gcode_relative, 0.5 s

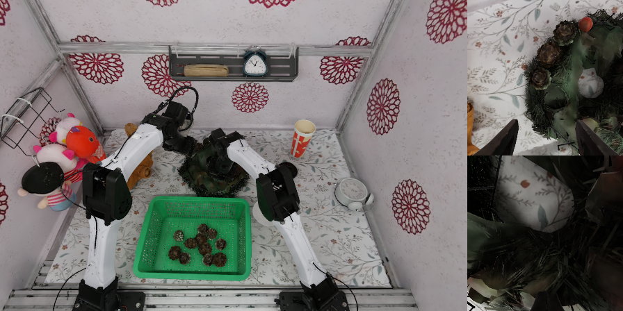R 429 0 49, 4 27 -96, -23 -93 -27, 0. L 501 119 147, 40 -14 -90, -33 -94 0, 59. Camera -140 -56 873, 65 -1 -76, 0 -100 1

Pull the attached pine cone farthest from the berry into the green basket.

T2 G91 G1 X28.3 Y-4.2 Z-46.4 A-0.1 B-0.2 C-0.6 S59.1
